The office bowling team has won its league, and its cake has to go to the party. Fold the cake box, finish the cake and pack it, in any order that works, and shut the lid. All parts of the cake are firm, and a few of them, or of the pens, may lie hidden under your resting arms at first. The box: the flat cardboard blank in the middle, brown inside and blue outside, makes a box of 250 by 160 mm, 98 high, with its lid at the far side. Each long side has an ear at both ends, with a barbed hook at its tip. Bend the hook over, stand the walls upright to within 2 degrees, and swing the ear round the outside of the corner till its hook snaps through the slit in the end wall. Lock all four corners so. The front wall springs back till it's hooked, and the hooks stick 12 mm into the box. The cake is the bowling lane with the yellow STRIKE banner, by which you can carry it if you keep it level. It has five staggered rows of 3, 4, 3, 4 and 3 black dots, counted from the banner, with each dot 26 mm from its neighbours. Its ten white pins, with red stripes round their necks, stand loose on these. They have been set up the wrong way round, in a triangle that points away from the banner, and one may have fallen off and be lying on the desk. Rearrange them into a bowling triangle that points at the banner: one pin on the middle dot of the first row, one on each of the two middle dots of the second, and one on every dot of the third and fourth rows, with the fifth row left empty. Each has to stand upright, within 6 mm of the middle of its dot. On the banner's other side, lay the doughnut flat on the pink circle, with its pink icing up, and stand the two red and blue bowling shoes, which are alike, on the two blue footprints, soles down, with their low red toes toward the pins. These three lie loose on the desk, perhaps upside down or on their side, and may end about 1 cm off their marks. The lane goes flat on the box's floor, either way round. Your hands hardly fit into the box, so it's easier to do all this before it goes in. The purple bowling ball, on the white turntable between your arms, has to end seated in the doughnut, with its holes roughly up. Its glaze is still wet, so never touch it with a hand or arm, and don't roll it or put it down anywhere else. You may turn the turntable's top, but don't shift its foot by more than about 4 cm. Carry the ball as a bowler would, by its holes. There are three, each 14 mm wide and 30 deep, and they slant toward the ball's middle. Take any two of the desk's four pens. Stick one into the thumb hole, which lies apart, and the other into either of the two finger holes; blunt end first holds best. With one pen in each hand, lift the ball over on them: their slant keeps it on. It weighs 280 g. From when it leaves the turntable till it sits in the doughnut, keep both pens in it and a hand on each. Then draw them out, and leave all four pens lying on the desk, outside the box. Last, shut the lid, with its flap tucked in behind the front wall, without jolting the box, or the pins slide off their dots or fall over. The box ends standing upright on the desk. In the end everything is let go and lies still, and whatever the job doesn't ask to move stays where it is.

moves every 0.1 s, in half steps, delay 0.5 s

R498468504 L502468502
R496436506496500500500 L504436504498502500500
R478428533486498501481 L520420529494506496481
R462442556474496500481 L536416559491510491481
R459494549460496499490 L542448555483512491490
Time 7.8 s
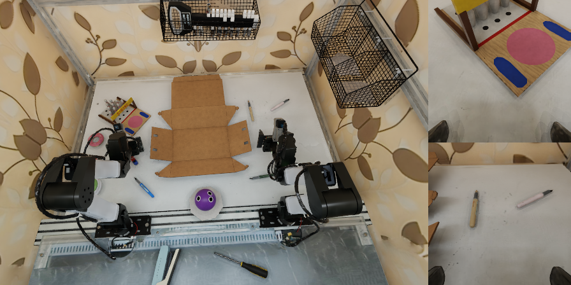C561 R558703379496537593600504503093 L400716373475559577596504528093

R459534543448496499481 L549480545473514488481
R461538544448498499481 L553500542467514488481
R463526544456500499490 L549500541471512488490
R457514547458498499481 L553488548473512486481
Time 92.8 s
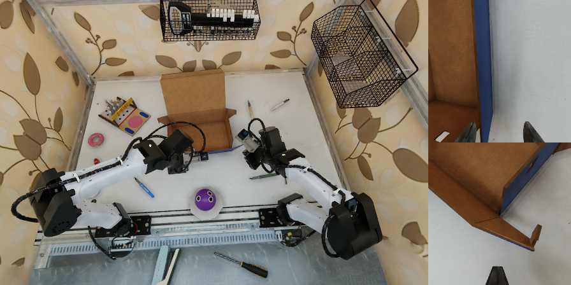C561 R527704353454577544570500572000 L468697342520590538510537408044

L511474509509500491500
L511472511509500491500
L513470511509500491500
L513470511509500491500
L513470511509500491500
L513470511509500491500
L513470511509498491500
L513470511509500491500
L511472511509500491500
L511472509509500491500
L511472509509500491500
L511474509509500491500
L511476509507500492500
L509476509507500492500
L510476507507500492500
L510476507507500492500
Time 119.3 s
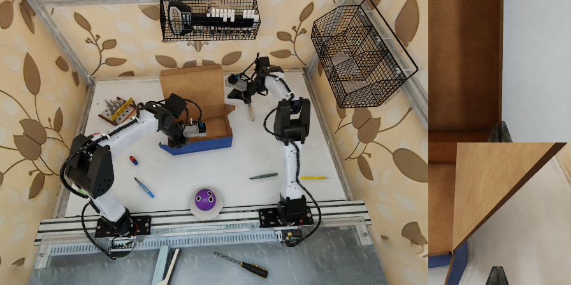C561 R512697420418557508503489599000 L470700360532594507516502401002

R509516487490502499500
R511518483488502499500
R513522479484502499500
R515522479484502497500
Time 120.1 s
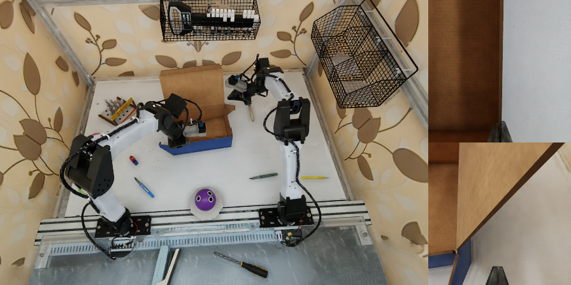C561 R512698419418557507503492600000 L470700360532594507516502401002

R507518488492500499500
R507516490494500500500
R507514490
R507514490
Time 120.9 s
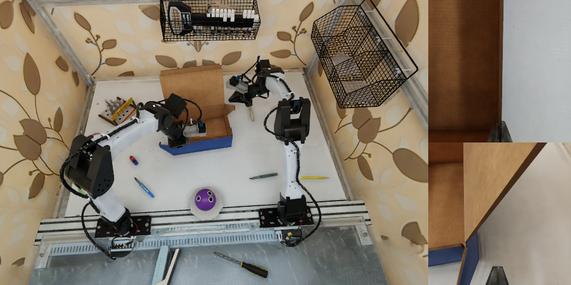C561 R513699417419558504503498600000 L470700360532594507516502401002

R507512492
R507512492
R507512492
R507512492
R507512492
R504510494
R504506496
R504506496
R504506496
R504504498
R504502498
R504502498
R504504496
R506504496
R506506496
R506506494
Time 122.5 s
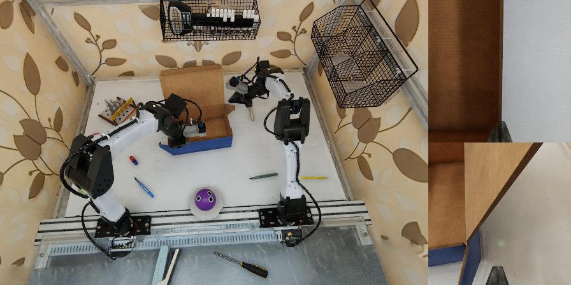C561 R513700416419558503503500600000 L470700360532594507516502401002

R506506494
R506506494
R506506494
R506506494
R504504496
R504502496
R504502496
R504502496
R504500496
R502500498
R502500496
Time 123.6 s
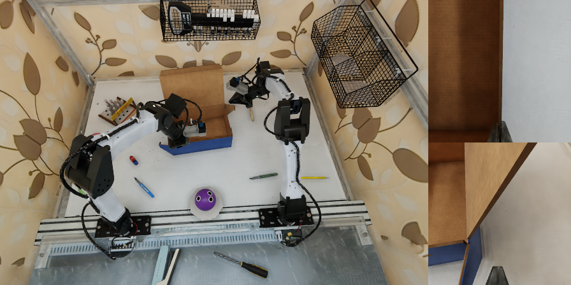C561 R513701416419558503504501600000 L470700360532594507516502401002

R504500498
R504500498
R504500498
hold
R507500490
R509500483
R512496477
R509478479506502498500
R509458483512502501500
R507448482514502501500
R503452482514500501500
R501462478510500501500
R498470476508500501500
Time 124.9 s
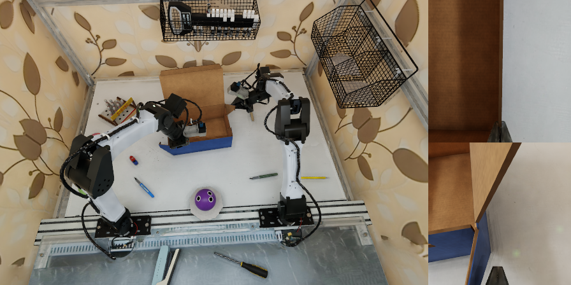C561 R515707412419559499504506600000 L470700360532594507516502401002

R496472474508500501500
R492470475508500501500
R489470477
R487470481 L498500502502494498498
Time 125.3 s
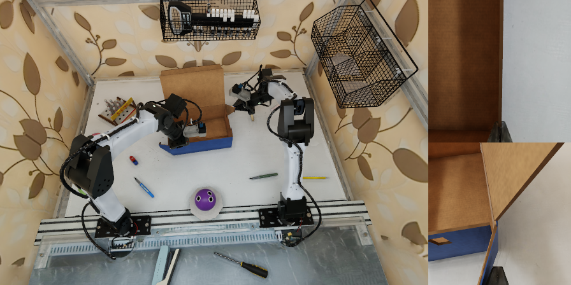C561 R516705409419559501504504600000 L470700360532594507515502401002

R483470479 L498500504502492498498
R481470477 L498500504502492500498
R478472474 L498500504500492500498
R479474479 L498500504500492500498
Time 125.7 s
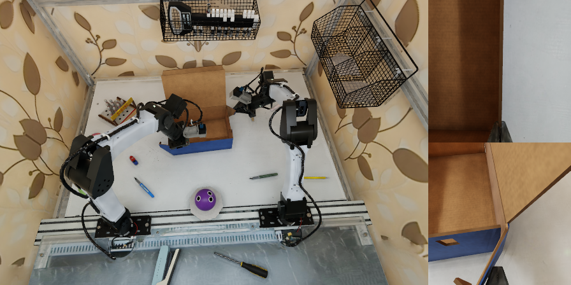C561 R517705406419558503505502600000 L470700360532594506513502401002

R481472483 L498500504500492500498
R483472485 L500500504500492500498
R485474487 L498500504500492500498
R483472487 L498500504500492500498
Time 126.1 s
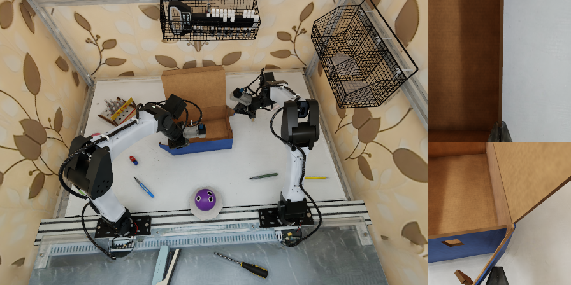C561 R517704405419558504506500600000 L470700360533594507513503401002

R485472487 L498500504500492500498
R483474485 L498500504500492500498
R483472485 L498500504500492500498
R485472485 L498500504500492500498
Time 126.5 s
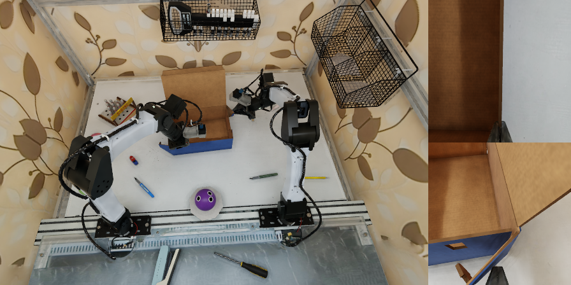C561 R516704404419558504506501600000 L470700360533594507513503401002

R485472485 L498500504500494500498
R485472485 L500500504500494500498
R485474485 L498500504500494500498
R485474485 L498500504500494500498
R479470483 L502500504500494500498
R473466482 L504500504500494500498
R469464480 L506500506500494500498
R465460480 L508500507500494500498
R469462482 L508500507
R471464484 L513500509500498500498
R471468486 L520500507500504500498
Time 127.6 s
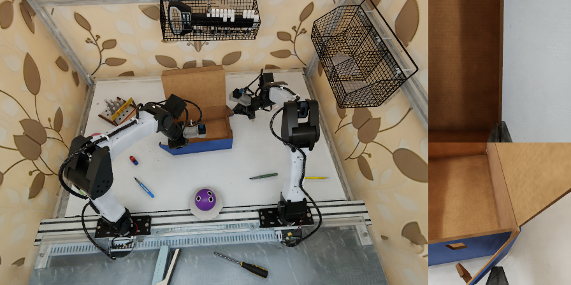C561 R516704404419558505506501600000 L470700360533594507513503401002

R469470486 L524500508500508500498
R469468486 L524500508502508500498
R471466484 L522498507502508498498
R471466482 L522498507502508498498
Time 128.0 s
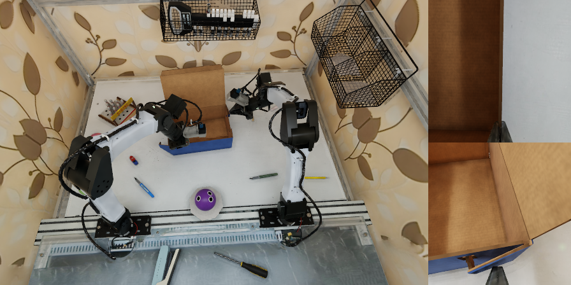C561 R513703403418558504506502600000 L470700360532594508515503401002

R471466482504494500500 L522498507502508498498
R471466482504494500500 L522498507502508498498
R471466482504494500500 L522498507504508498498
R471466484506494500500 L522498507504508498498
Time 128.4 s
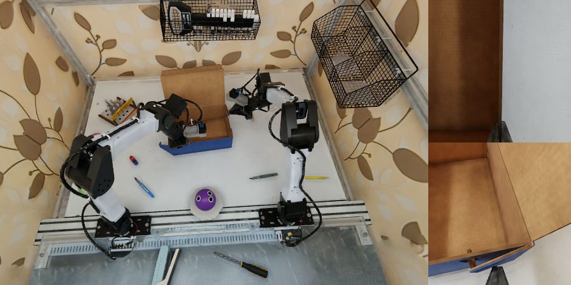C561 R513703403419559504507502600000 L470700360532595507515502401002

R471466484506494500500 L522498507504508498498
R471466484506494500500 L522498507504508498498
R471466484504494500500 L522498507504508498498
R471466484504494500500 L522498507504508498498
R471466484506494500500 L522498507504508498498
R471466484506494500500 L522498507504508498498
R500500500500500500500 L500500500500500500498
hold
hold
R496498498
R496498498
R496498498
R496498498
R496498498
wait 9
R498498500
R500500500
hold
hold
hold
hold
hold
hold
R494500500 L506500502
R490500501 L512500503
R490500501 L510500503
R490500499 L510500503
R490500499 L510500503
R490500499 L510500503
R490500499 L510500503
R490500499 L510500503
R490500499 L510500503
R490500499 L510500503
R490500499 L510500503
R492500499 L510500503
R492500499 L510500503
R494500500 L510500503
R494500500 L510500503
R494500500 L510500503
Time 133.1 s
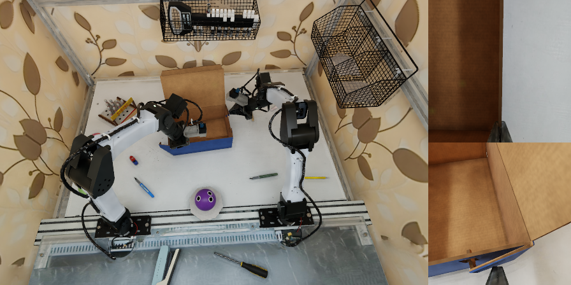C561 R513703403419559505508503600000 L470700360532595506515502401002

R494500500 L510500503
R494500500 L510500503
R494500500 L510500503
R494500500 L510500503
R496500500 L510500503
L510500503
L510500503
L510500503
L510500503
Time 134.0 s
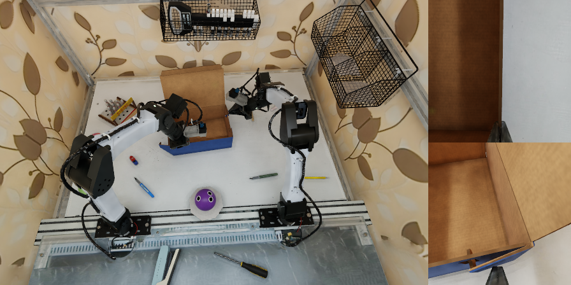C561 R513703403419559505508503600000 L470700360532595506516501401002

L510500503
L510500503
L510500503
L510500503
L510500503
R494500498 L510500503
R488500499 L512500503500500500498
R490500499 L512500503
R490500499 L512500503
R494500498 L512500503
R494500498 L512500503
R494500498 L512500503
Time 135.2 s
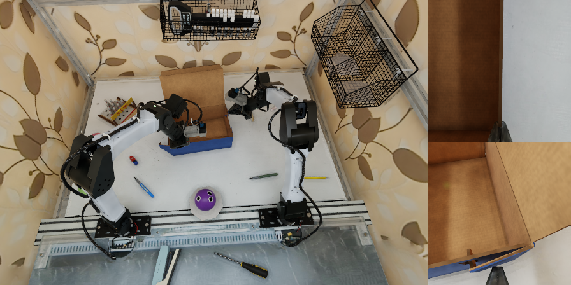C561 R512703403420559505508502600000 L470700360532595506517501401002

R494500498 L512500503
R496500498 L512500503
L512500503
L512500503
L512500503
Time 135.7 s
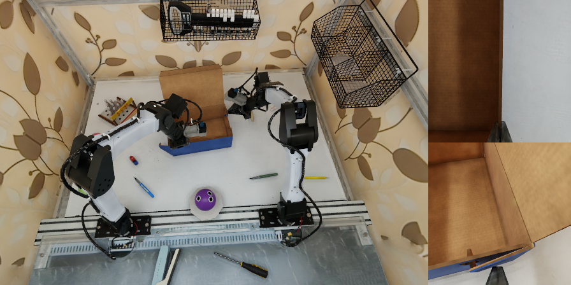C561 R511703404420559505508502600000 L470700360532595506518501402002

L512500503
L512500503
L512500503
L512500503
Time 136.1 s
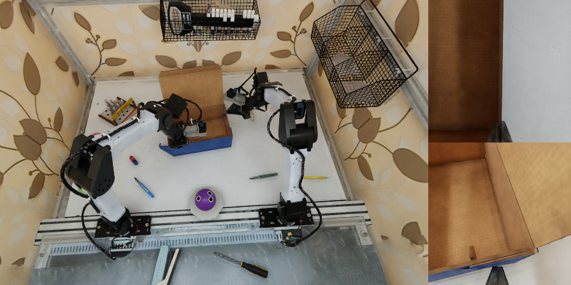C561 R510703403419559505507502600000 L470700360532595506518500402002

L512500503
L512500503
L512500503
L512500503
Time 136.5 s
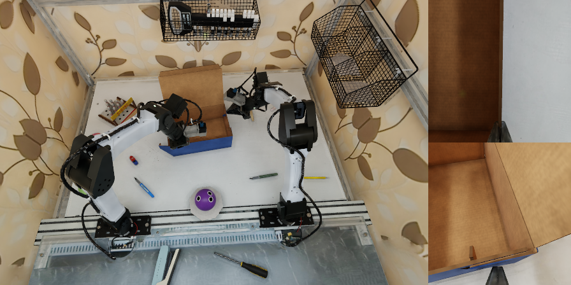C561 R510703403419559504507502600000 L470700360532595506518500402002

L512500503
R504500500 L506500502
R506500500 L500500500502502500498
R508500503 L494500500
R510500505 L490500499500500500498
R510500505 L490500497
R510500505 L490500497
R510500505 L490500497
R510500505 L490500497
R510500505 L492500497
R510500505 L492500497
R510500505 L492500497
R508500505 L492500497
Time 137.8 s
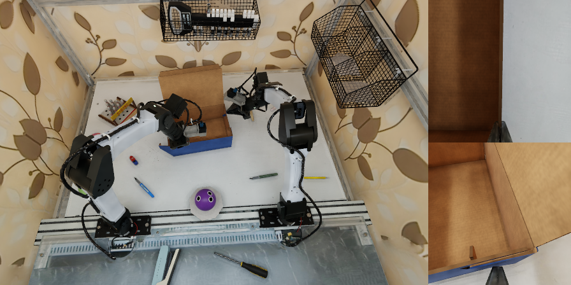C561 R510703403419558504507503600000 L470700360532595506518501402002

R508500507 L492500497
R508500507 L492500497
R508500507 L490500497
R508500507 L490500497
R508500507 L492500497
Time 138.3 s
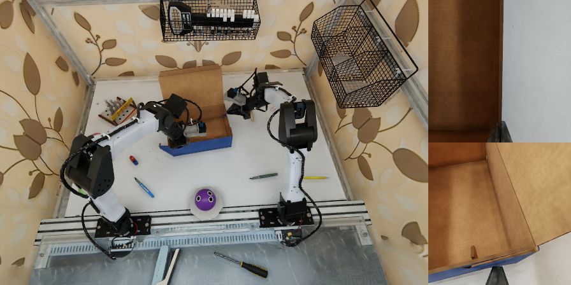C561 R511703403419558503507504600000 L470700360532595506518501402002

R508500507 L492500497
R506500506 L492500497
R506500506 L490500497
R506500506 L490500497
R506500506 L492500497
R504500506 L494500498
R504500506 L494500498
R504500506 L492500495
R506500506 L494500498
R506500506 L492500497
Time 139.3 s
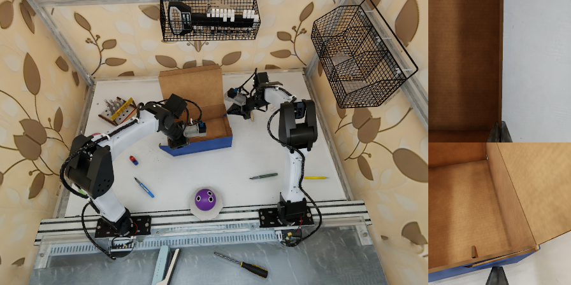C561 R511703403419558503506504600000 L470700360532595507518501402002

R504500506 L494500498
R504500506 L494500498
R504500506 L494500498
R506500506 L492500497
R516494505 L494500498
R526490504 L496500498498502504498
R524488502 L496500498
R526486502 L496500498
R524484502 L496500500498502504498
R524482504 L496500500498504506498
R524480504506502496500 L496500502498502506498
R518482503506502496500 L496500502
R518482503506502496500 L496500502498500506514
